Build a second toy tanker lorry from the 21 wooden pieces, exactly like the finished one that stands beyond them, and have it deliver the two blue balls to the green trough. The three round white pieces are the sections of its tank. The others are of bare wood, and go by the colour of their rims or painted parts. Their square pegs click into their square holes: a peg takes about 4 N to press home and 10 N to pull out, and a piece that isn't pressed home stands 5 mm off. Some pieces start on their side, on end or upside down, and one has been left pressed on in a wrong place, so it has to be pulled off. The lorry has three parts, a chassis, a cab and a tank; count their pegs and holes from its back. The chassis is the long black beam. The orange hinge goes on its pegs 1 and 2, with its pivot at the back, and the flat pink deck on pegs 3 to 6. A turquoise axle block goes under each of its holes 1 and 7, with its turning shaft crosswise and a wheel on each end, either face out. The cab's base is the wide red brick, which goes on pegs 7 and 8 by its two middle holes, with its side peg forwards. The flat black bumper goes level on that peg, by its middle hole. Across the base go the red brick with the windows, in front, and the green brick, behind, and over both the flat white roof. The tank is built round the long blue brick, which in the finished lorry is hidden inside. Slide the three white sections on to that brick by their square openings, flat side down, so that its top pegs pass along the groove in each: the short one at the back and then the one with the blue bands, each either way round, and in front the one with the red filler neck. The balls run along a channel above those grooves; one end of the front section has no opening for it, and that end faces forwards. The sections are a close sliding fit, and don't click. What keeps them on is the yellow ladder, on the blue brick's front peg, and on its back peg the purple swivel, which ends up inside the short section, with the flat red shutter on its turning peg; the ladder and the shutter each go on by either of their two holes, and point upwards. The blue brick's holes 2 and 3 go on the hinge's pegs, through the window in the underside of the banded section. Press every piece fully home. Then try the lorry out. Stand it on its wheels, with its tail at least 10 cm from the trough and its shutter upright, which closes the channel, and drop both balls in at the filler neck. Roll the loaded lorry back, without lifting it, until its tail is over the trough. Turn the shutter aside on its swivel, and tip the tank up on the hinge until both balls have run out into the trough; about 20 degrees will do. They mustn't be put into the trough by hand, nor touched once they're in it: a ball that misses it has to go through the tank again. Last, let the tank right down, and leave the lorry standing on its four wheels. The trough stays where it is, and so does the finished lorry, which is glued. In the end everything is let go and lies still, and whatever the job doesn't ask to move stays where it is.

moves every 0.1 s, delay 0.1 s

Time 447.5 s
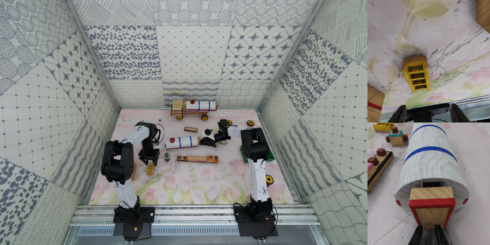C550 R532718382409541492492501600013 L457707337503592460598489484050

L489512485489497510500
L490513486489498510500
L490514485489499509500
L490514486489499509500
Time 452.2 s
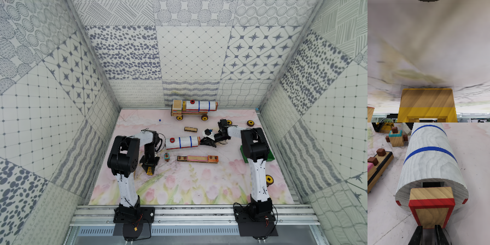C550 R532718382409541492492501600013 L454720330495586449599500490031

L500499500500500500470
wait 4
L500490500504500499490
L500481500508500498490
L500471503513504493490
L500463508516508489490
L500466513517512486490
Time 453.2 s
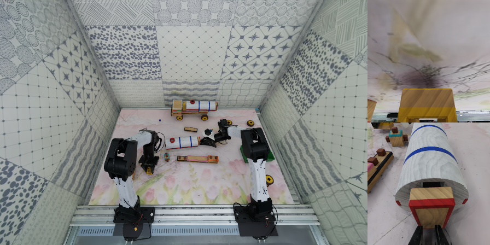C550 R532718382409541492492501600013 L454716330496589455599498488031

L500472514516514484490
L500479518516515483490
L501482522517517482490
L503485526519517482490
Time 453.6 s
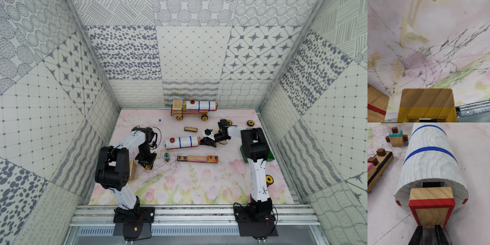C550 R532718382409541492492501600013 L453708334505595469596486474031

L505487530521518482490
L506488533522518481490
L506489535523518481490
L506490536524518480490
